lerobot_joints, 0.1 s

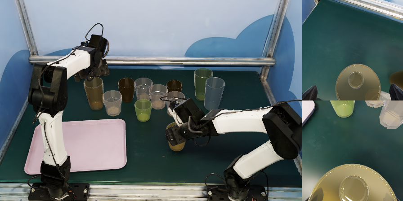R joints 50 64 29 -15 13 13, 218 -107 88, 57 33 -75, 51 -86 1, 81. L joints -15 102 86 -38 -25 -30, 461 254 189, 62 27 -74, 39 -92 -1, 98. Camera -622 -20 963, 76 1 -65, 2 -100 0
{"right_j1.pos": 49.6, "right_j2.pos": 63.9, "right_j3.pos": 29.3, "right_j4.pos": -15.0, "right_j5.pos": 13.0, "right_j6.pos": 13.3, "right_grip.pos": 83, "left_j1.pos": -15.2, "left_j2.pos": 102.1, "left_j3.pos": 86.4, "left_j4.pos": -38.3, "left_j5.pos": -24.6, "left_j6.pos": -29.9, "left_grip.pos": 100}

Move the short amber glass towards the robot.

{"right_j1.pos": 49.4, "right_j2.pos": 63.9, "right_j3.pos": 28.8, "right_j4.pos": -12.7, "right_j5.pos": 11.8, "right_j6.pos": 12.6, "right_grip.pos": 76, "left_j1.pos": -15.2, "left_j2.pos": 102.8, "left_j3.pos": 85.8, "left_j4.pos": -35.9, "left_j5.pos": -24.5, "left_j6.pos": -29.9, "left_grip.pos": 100}
